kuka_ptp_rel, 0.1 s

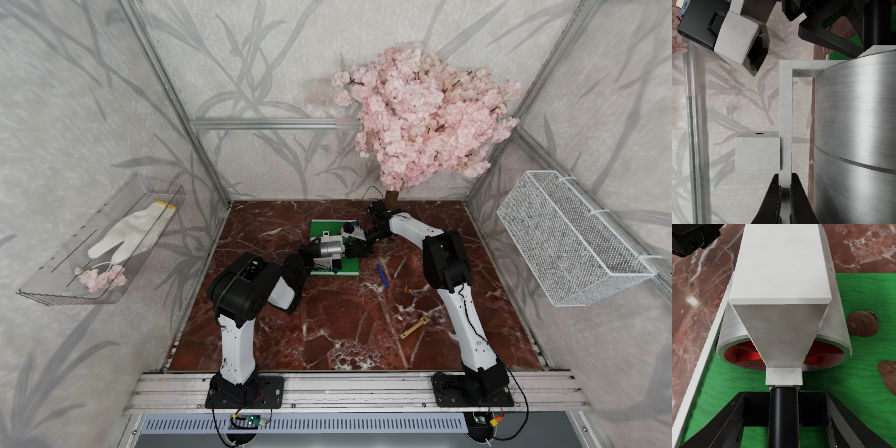R joints 21 147 119 -48 -50 -65, 446 9 38, -13 77 -62, 99 9 -10, 54. L joints -23 118 35 78 -3 87, 436 122 113, 94 -35 -8, -8 -1 -100, 8. Camera -54 58 797, 64 0 -77, -1 -100 0

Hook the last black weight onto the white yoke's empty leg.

R: PTP_REL {A1 -0.08, A2 0.23, A3 0.42, A4 -0.30, A5 -0.31, A6 -0.09}
R: GRIP(12.4)
L: GRIP(0.0)
